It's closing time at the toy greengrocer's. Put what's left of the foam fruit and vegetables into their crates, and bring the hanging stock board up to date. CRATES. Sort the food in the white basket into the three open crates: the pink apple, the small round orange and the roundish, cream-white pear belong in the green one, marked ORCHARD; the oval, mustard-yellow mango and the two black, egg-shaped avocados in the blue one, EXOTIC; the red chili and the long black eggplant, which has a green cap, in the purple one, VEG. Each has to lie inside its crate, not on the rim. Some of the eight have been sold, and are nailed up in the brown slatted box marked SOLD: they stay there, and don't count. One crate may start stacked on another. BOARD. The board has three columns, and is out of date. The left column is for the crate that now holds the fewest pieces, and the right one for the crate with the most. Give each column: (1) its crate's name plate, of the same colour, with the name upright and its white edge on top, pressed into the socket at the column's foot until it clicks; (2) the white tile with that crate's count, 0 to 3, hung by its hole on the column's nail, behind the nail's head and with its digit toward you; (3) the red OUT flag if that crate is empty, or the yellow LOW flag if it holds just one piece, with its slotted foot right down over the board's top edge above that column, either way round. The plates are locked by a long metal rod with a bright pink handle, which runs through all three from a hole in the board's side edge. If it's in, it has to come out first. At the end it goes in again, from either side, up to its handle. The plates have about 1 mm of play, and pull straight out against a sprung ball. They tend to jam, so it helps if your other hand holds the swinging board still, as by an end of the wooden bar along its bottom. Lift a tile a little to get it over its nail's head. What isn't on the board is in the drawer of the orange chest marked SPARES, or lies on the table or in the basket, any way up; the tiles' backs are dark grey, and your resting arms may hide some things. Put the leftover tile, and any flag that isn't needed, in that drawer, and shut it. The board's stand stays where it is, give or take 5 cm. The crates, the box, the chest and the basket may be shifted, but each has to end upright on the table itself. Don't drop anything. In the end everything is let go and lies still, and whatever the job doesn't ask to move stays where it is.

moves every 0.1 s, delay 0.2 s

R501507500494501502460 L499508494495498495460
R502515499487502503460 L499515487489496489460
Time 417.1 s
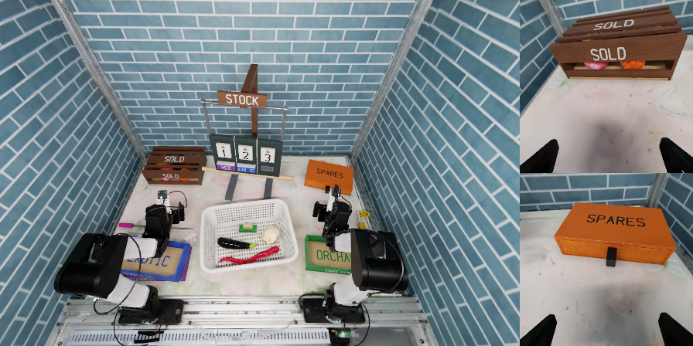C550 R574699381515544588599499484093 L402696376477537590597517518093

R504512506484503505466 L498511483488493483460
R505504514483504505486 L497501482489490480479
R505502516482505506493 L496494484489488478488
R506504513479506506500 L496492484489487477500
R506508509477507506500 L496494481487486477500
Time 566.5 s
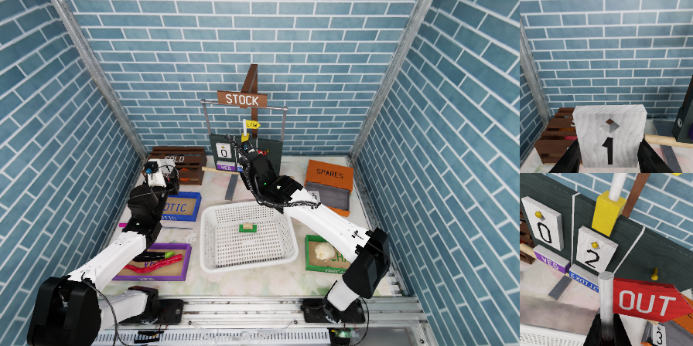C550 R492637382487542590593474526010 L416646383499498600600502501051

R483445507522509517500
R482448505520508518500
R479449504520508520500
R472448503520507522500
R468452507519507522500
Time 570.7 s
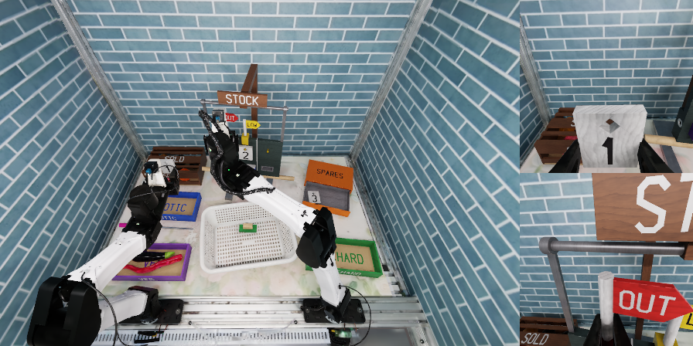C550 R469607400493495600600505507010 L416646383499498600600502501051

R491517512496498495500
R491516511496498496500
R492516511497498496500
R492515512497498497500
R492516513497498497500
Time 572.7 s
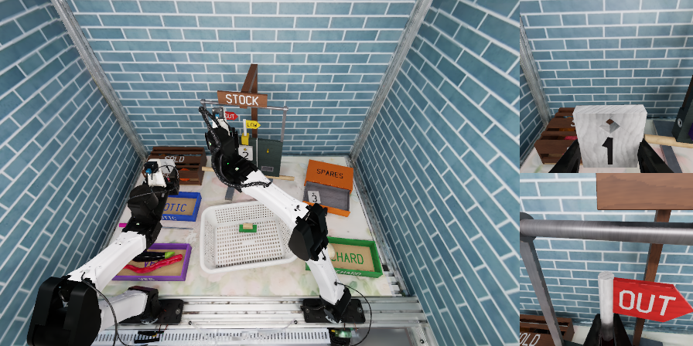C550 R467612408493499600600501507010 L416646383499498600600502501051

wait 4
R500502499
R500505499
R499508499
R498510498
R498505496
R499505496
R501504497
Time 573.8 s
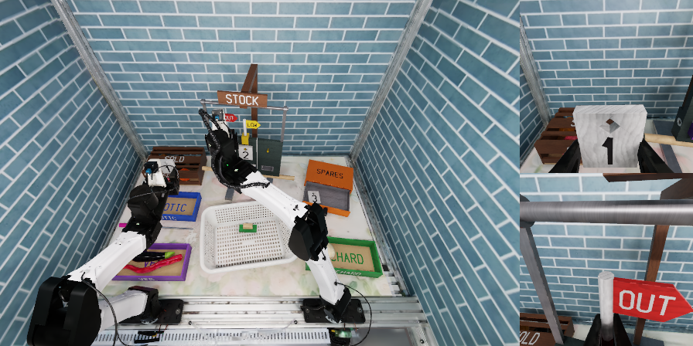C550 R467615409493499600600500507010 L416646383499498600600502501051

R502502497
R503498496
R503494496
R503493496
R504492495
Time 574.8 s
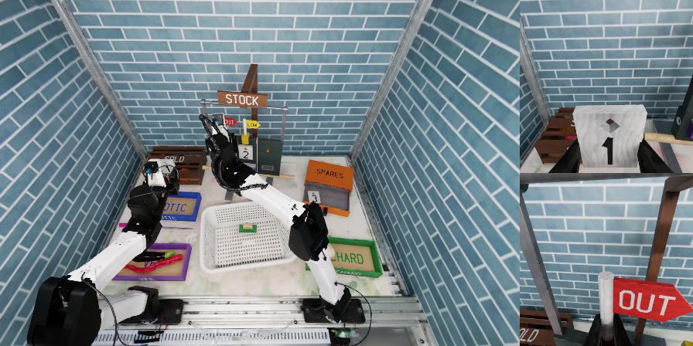C550 R466619409493500600600500507010 L416646383499498600600502501051

R501495498
hold
R498503500
R498503500
R499503501
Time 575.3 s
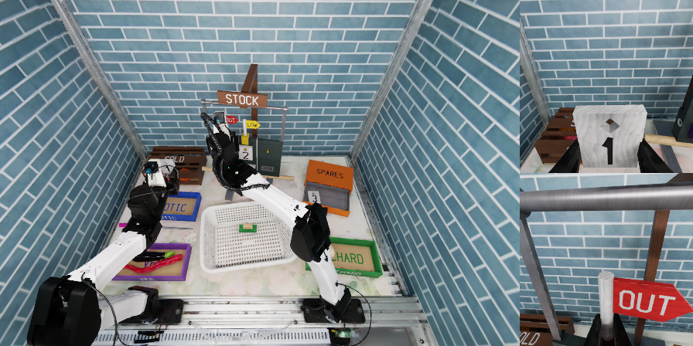C550 R467616408493498600600502507010 L416646383499498600600502501051

R499503501
R499503501
R499503501
R499503501
R499503501
R499503501
R499505501
R500508501
R500511501
R500511500
R502504500
R501502499
R501502499
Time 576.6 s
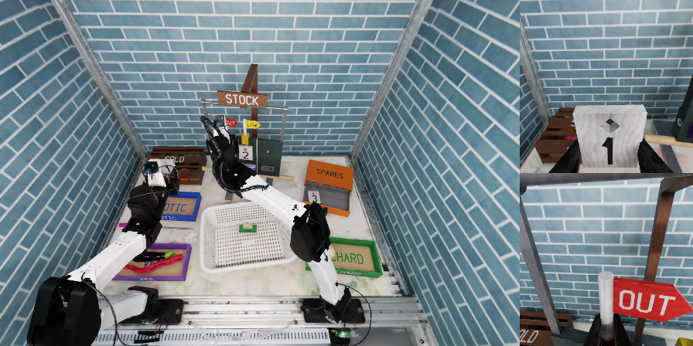C550 R467619408493498600600502507010 L416646383499498600600502501051

R501502499
R501502499
R501502499
R501502500
R501502500
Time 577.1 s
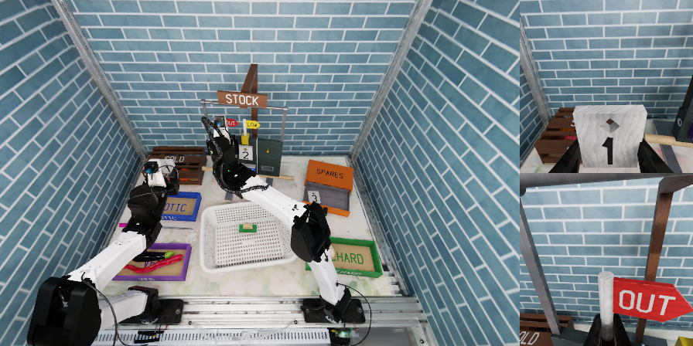C550 R467619408493498600600503507010 L416646383499498600600502501051

R501502500
R501502500
R500502500
R501502501
R501502501
R501502501500500499540
R501502501500500499540
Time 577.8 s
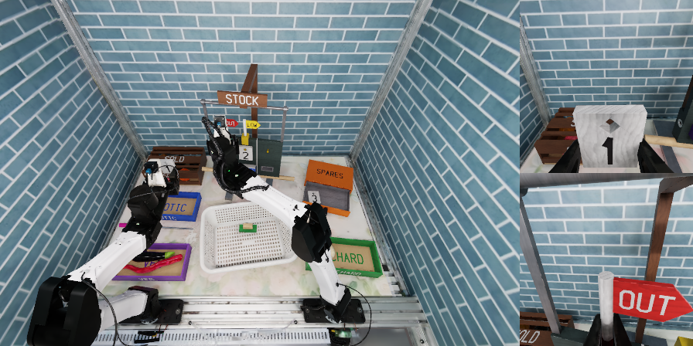C550 R467619408493498600600502507010 L416646383499498600600502501051

R500500501501500499540
R500496500502500501526
R500494500502500501518
R500494500502500501506
R500495500
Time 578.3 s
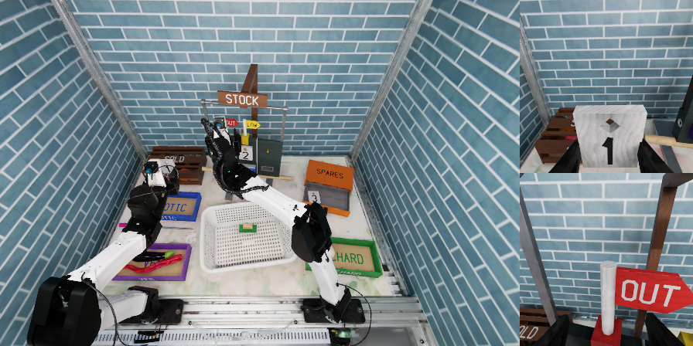C550 R467621408492500600600501508072 L416646383499498600600502501051

R500495500
R500495500
R500496497
R501496494
R501496492
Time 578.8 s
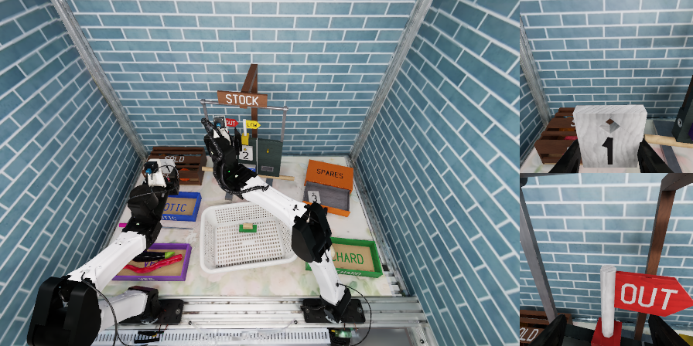C550 R467620408493498600600501508075 L416646383499498600600502501051

R502496490
R501496484
R501497479
R501499471
R502499466
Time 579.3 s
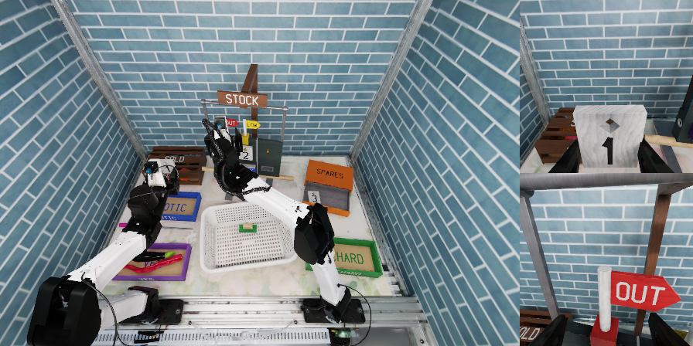C550 R468619405492498600600501508075 L416646383499498600600502501051

R512508467501506503500
R522515470502512505500
R525519478502514506500
R525526482501514505500
R523529483500513504500
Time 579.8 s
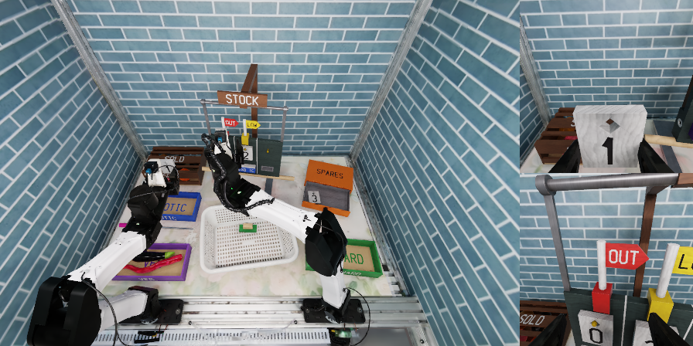C550 R471622393495497600600502505075 L416646383499498600600502501051

R523532482500512504500
R521533484499510502500
R521536487499509501500
R520538489498508499500
R514528492499506500500
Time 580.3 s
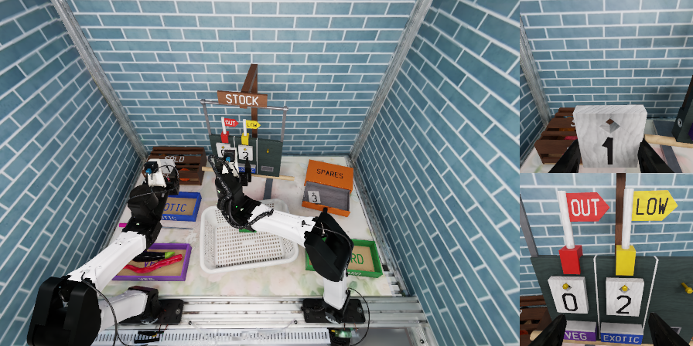C550 R479635387509498600600502491075 L416646383499498600600502501051

R510515506499504501500
R508503519500503502500
R507502528
R505503532
R499510527
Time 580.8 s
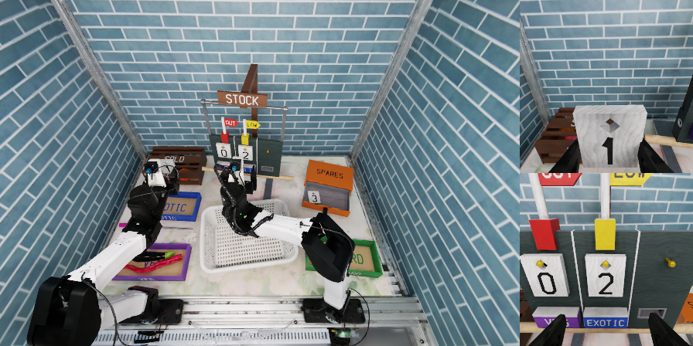C550 R485642386515498599599501485075 L416646383499498600600502501051

R493518522497498497500
R492521519496498496500
R492519516497498497500
R494517516497499497500
R494516515497499497500
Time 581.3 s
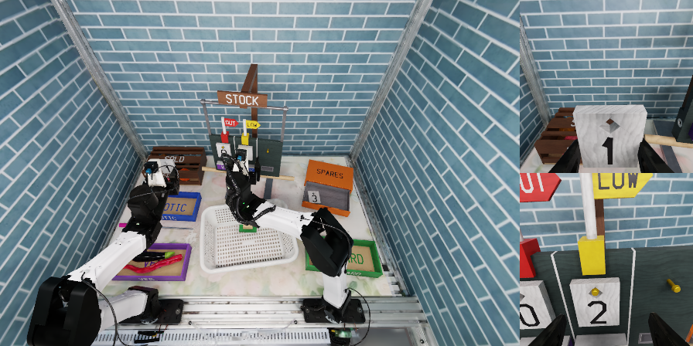C550 R488639394516497599599504484075 L416646383499498600600502501051

R494516515497499497500
R495516516496500497500
R495517516496500497500
R495518517496500497500
R495520514496499496500
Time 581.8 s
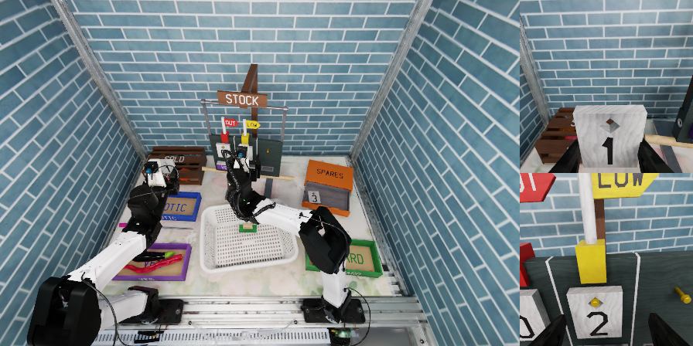C550 R488639397516496599599505484075 L416646383499498600600502501051

R495521511496499496500
R494520508496499496500
R494519507496500497500
R494520507496500497500
R494519507496500497500
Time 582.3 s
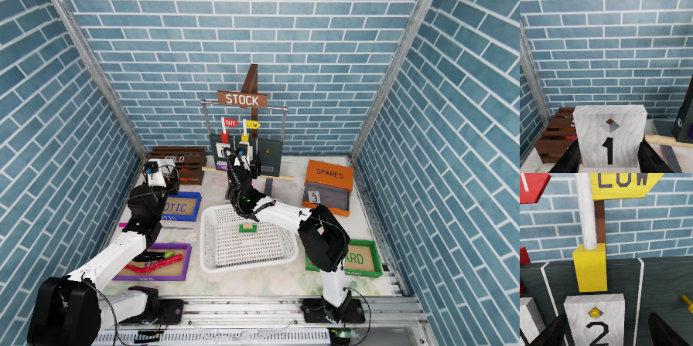C550 R488639399516496599599505484075 L416646383499498600600502501051

R495518506496500497500
R498511504497500498500
R500503502
R501497501
R500497500
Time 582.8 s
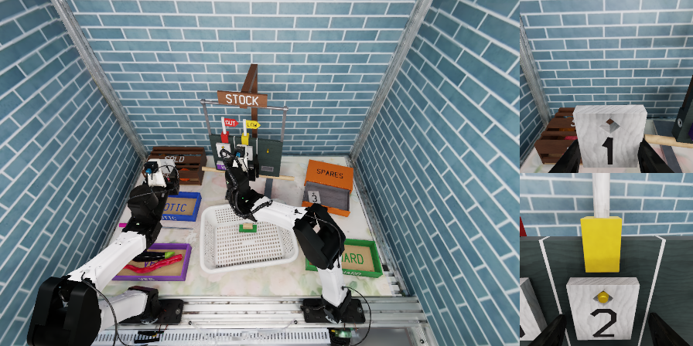C550 R487644401515499599599501485075 L416646383499498600600502501051

hold
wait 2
R498500500
R495501500500499501500
R495501500
R495503500
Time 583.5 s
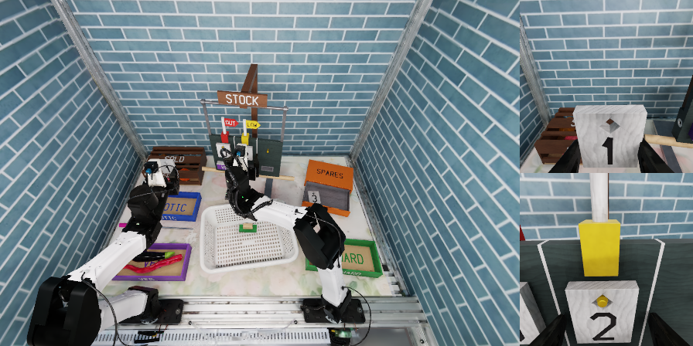C550 R487643401516499599599502484075 L416646383499498600600502501051

R496504500
R496504499
R497503499
R497503499
R498503500
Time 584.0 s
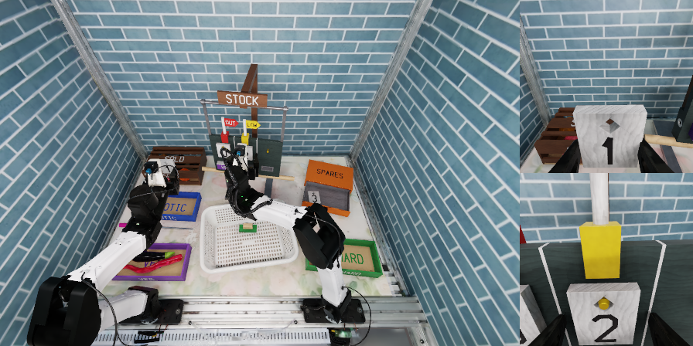C550 R486643401516499599599503484075 L416646383499498600600502501051

R498502500
hold
hold
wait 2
R500499500500500500460
R500499499500500500460
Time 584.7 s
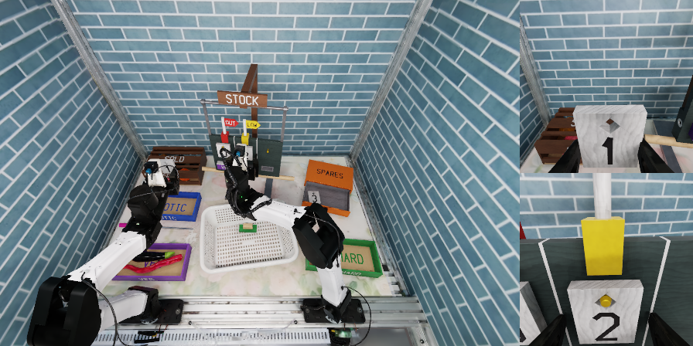C550 R486644402515500599599502485075 L416646383499498600600502501051

R500500500500500500460
R500500500500500500460
R500500500500500500460
R500500499500500500460
R500496500
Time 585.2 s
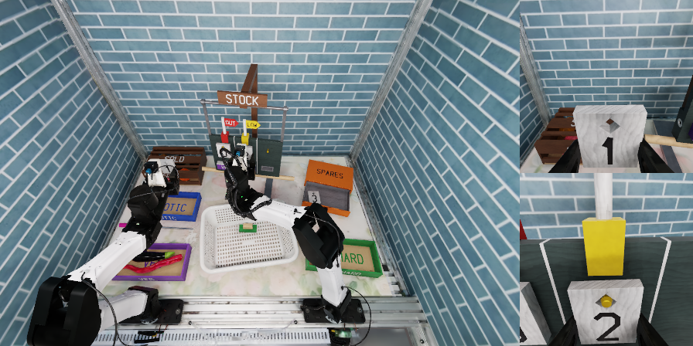C550 R486644402515500599599502485051 L416646383499498600600502501051

R500492500
R500493499
R501494498
R501497495
R501497492
R500497490
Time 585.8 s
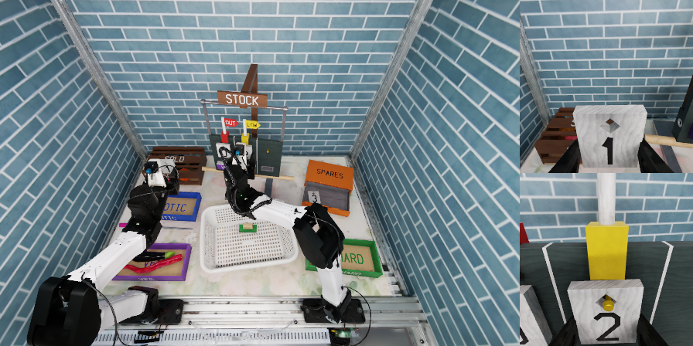C550 R486643402515500599599502485051 L416646383499498600600502501051

R501497491
R502497492
R502497493
R502497493
R502497494
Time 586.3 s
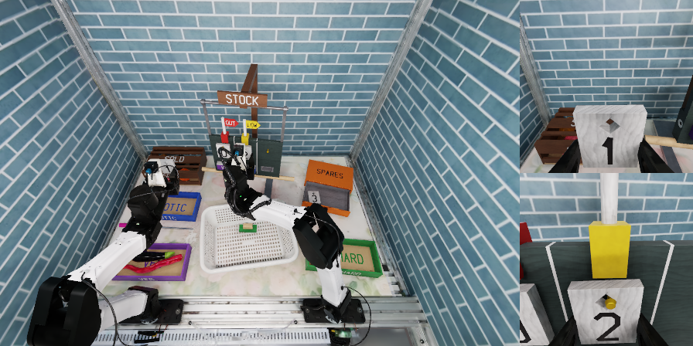C550 R485643401515500599599502485051 L416646383499498600600502501051

R502497495
R502497497
R502497499
R502497500
R501497501
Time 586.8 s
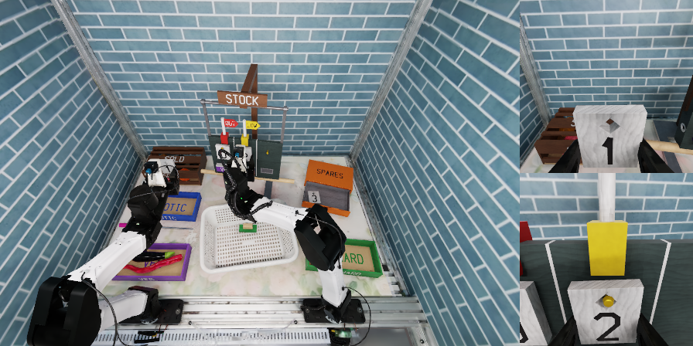C550 R485643399514500599599502486051 L416646383499498600600502501051

R501497500
R501497500
R501497501
R501497501
R501497500
R501498500
R501497501
R502497499
R502498498500500500490
R502498498
R502499499
R501502499
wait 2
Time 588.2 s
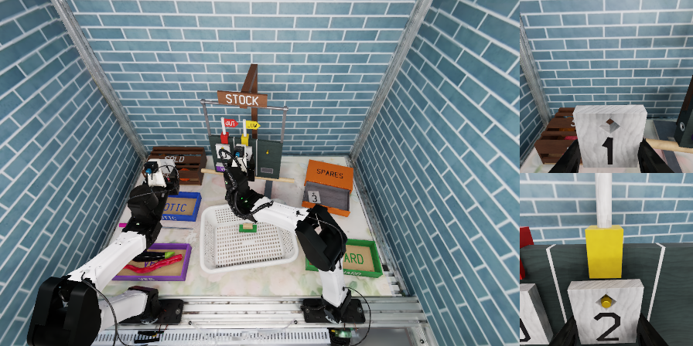C550 R486642399514500599599502486051 L416646383499498600600502501051

hold
hold
hold
hold
hold
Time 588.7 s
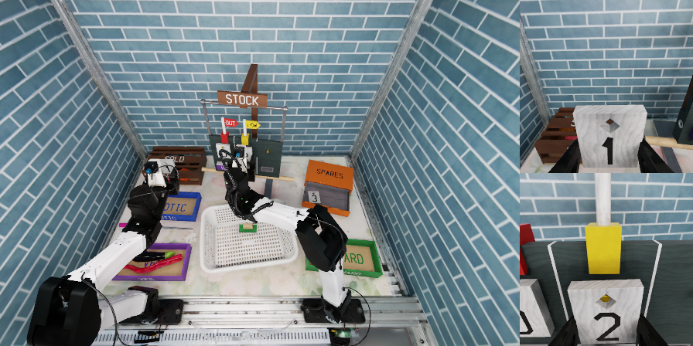C550 R486643399514500599599502486051 L416646383499498600600502501051

R499500499
hold
R499500497
R499500495
R499500495
R499500495
R498500490
R497501485
R496501475
